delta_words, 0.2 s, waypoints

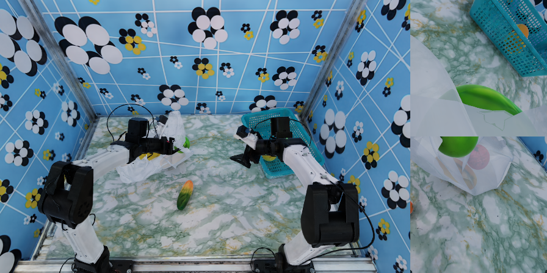R 116 683 501, -77 52 37, 34 -14 93, 90. L -113 714 540, 83 45 34, 56 -62 -55, 66. Camera 879, -1 77 63, 100 1 0

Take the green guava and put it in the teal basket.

R left 35 up 38 near 12 tipaway 21 ccw 15 tipleft 1 open 2 L right 25 up 37 near 23 tipaway 2 cw 7 tipright 9 close 40
